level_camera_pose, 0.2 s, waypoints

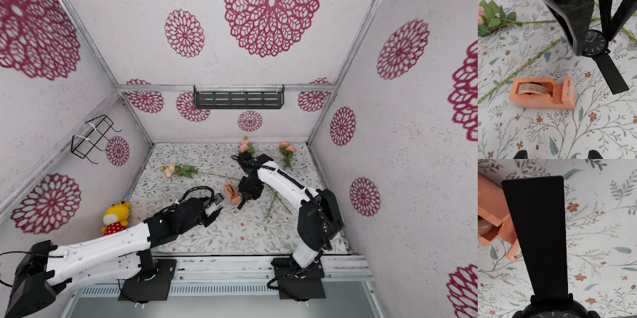R 35 663 331, -18 98 -2, 89 16 -42, 44. L -92 627 273, 55 55 63, 59 27 -76, 44. Camera 797, 0 77 64, 100 0 0
R509666333482598498589516458044 L477657318555555563559527424044

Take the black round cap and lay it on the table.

R502662336477597504580522444000 L478657317549553569568526431044
